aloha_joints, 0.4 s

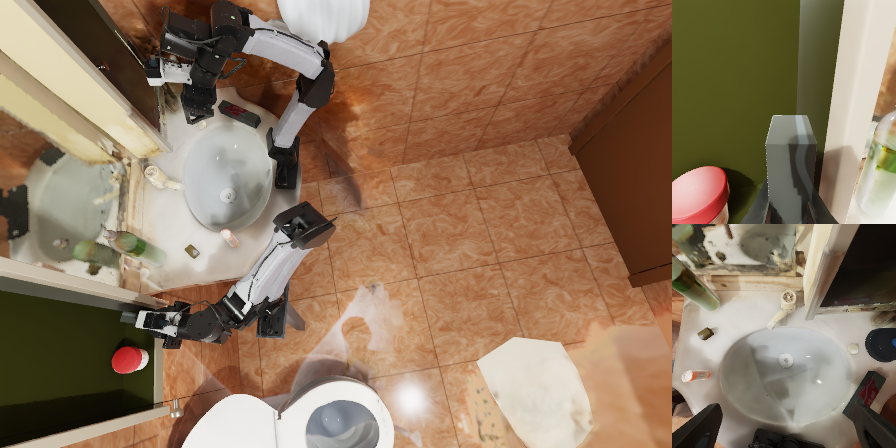R joints 12 60 98 -90 0 0, 192 -183 348, 58 14 -81, 22 -97 -1, 92. L joints 49 40 11 31 54 -3, 254 318 223, 100 -9 0, -9 -100 3, 19. Camera -188 382 1058, 2 -35 -94, -100 -4 0
[0.847, 0.691, 0.190, 0.536, 0.939, -0.055, 0.20, 0.215, 1.054, 1.705, -1.576, -0.004, -0.001, 1.00]

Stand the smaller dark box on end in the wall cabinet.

[0.649, 1.008, 0.211, 0.882, 0.730, -0.047, 0.14, 0.215, 1.054, 1.705, -1.576, -0.004, -0.001, 1.00]
